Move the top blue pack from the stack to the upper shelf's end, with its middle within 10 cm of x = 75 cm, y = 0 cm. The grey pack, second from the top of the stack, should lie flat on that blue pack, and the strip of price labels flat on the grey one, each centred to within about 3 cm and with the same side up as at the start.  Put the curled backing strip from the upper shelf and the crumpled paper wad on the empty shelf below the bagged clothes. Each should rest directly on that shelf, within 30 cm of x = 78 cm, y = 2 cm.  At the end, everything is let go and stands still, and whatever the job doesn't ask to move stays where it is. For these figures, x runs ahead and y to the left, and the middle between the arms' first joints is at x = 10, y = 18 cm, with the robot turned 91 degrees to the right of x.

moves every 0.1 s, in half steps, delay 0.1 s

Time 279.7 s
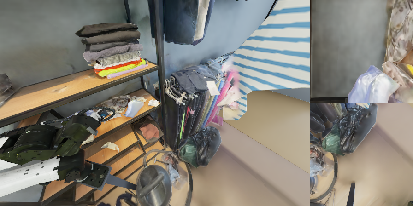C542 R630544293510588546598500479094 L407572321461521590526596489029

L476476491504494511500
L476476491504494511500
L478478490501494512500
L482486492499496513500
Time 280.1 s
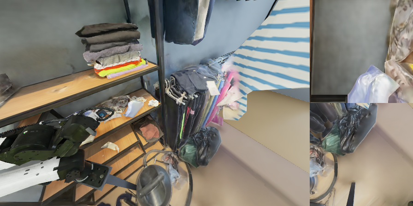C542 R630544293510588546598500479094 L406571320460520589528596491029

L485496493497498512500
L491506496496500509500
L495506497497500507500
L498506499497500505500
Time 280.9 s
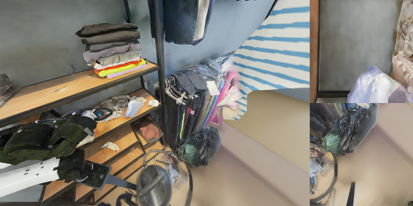C542 R630544293510588546598500479094 L404568319457518589524597492029

L500506500
L500506500
L500506500
L502504501
hold
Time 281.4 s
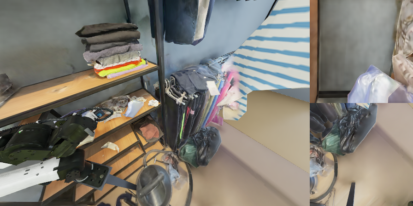C542 R630544293510588546598500479094 L404569319457518589523597492029

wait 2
L529504505502516496500
L557506511503530493500
L576506513504542486500
L582500514502546481500
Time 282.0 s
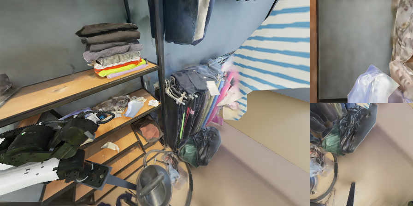C542 R630544293510588546598500479094 L407570320462518591520597490029

L581500516493548481500
L582502518487552485500
L574502517485554491500
L567500513483556494500
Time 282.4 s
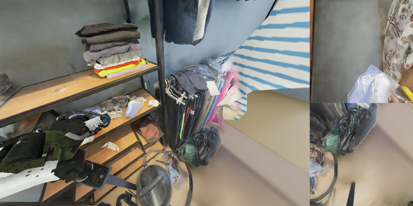C542 R630544293510588546598500479094 L416572321483521596521596482029

L559498506484558497500
L558496498483560499500
L560488486482562496500
L561482473480564495500
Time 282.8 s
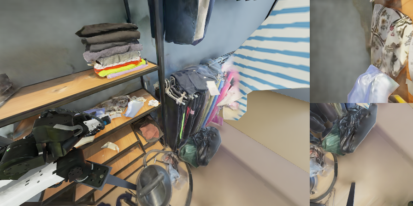C542 R630544293510588546598500479094 L418576323496533594514594468029

L565470455482566492500
L566458443484568488500
L572458430485570484500
L572460421485570480500
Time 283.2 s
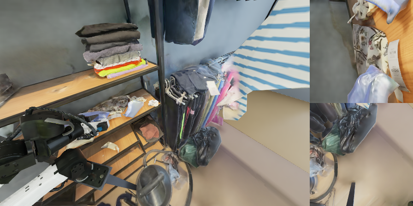C542 R630544293510588546598500479094 L421578318514547587503588453029

L584458420491572476500
L592454421497574474500
L600448423504578473500
L596440426507576470500
